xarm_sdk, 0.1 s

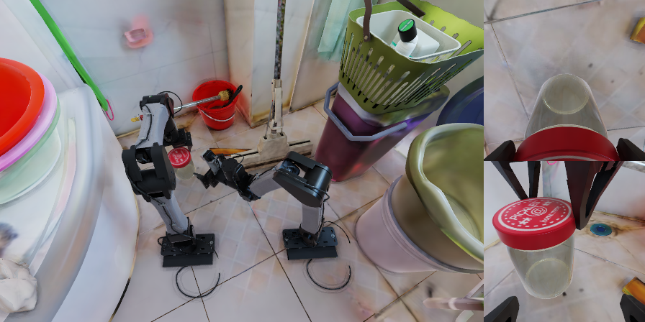R 275 166 135, 59 77 -25, 79 -61 -1, 92. L 329 267 173, -1 0 -100, 23 -97 -1, 88. Camera -180 21 862, 54 -1 -84, -5 -100 -2
right.set_servo_cartesian([275.5, 166.5, 135.4, -178.4, -75.7, 51.1])
right.set_gripper_position(850)
left.set_servo_cartesian([328.6, 266.7, 173.3, -179.7, 0.8, 13.6])
left.set_gripper_position(809)

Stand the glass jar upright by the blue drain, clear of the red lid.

right.set_servo_cartesian([274.1, 194.8, 140.7, -179.2, -83.3, 55.5])
left.set_servo_cartesian([328.5, 266.6, 173.3, -179.7, 0.8, 13.6])
left.set_gripper_position(669)
